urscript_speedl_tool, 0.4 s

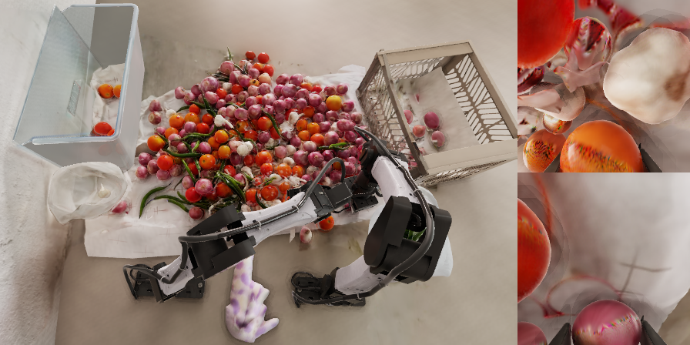R 304 809 193, 2 98 -20, 27 -20 -94, 48. L 123 807 196, -9 94 32, 14 33 -93, 47. Camera 837, 1 94 34, 100 -1 0

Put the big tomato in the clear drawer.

speedl(in_tool([0.001, -0.001, -0.107, 0.01, 0.00, 0.00]), a=5) # right
rq_move(129) # right
speedl(in_tool([-0.002, -0.036, -0.098, 0.00, 0.00, -0.02]), a=5) # left
rq_move(133) # left
